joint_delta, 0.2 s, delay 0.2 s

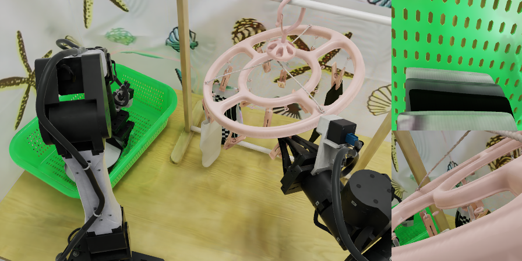R joints 48 25 22 2 13 14, 204 -54 273, 81 59 0, 57 -78 -24, 12. L joints 23 104 69 -57 1 33, 286 355 40, -3 -1 -100, -15 -99 1, 79. Camera -222 12 780, 62 14 -77, 24 -97 1

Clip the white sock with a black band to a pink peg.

R647597506600680469496 L572365480472572482494
